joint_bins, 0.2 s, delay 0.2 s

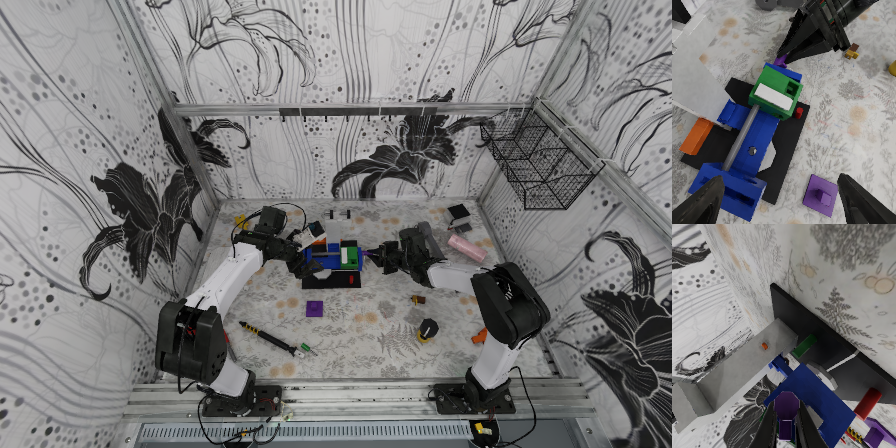R joints 23 104 53 15 -23 108, 406 -62 98, 54 65 -53, -70 1 -71, 15. L joints -14 88 71 -43 36 43, 337 124 189, 27 -65 -71, -92 -38 0, 82. Camera -129 58 895, 64 0 -77, -1 -100 -1

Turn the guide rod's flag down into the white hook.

128 128 128 128 128 128 87 128 128 128 128 128 128 224
